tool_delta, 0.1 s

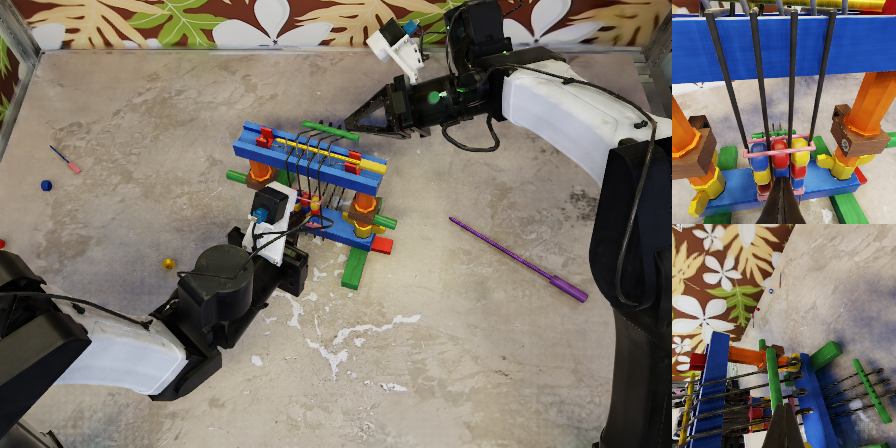R 19 561 454, -91 40 2, 37 80 47, 0. L -55 614 338, 45 24 86, 89 0 -47, 0. Camera 720, -1 88 48, 100 1 0

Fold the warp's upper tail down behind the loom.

R477503510506491519500 L500500500
